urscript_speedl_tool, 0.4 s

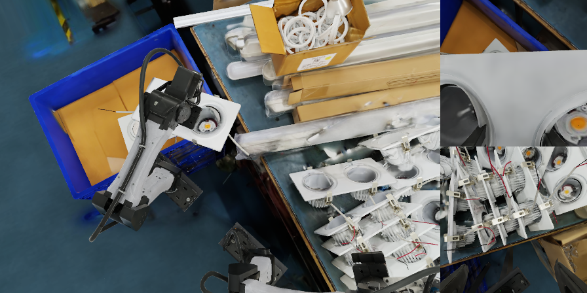R 355 730 -158, 49 87 9, 18 0 -98, 91. L -103 844 273, 5 96 28, 91 7 -40, 47. Camera 1056, 0 98 20, 100 0 0

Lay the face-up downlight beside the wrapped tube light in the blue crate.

speedl(in_tool([0.000, 0.000, 0.000, 0.00, 0.00, 0.00]), a=5) # right
rq_move(0) # right
speedl(in_tool([0.053, -0.127, 0.050, 0.17, -0.07, -0.48]), a=5) # left
rq_move(249) # left
